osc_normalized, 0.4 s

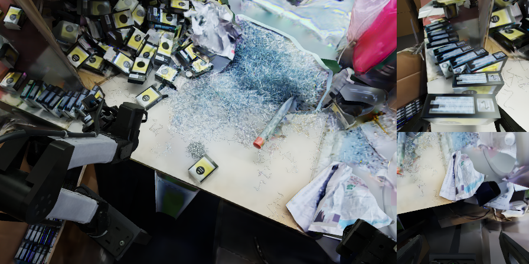R 272 -274 301, 45 2 -89, 1 -100 -2, 92. L 219 430 58, 10 90 -42, 99 -14 -8, 73. Camera 89 -42 800, 34 24 -91, 58 -81 0

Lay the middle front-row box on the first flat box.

[0.000, 0.000, 0.000, 0.000, 0.000, 0.000, -1.00, 0.000, 0.001, 0.000, 0.005, 0.005, -0.004, -0.50]
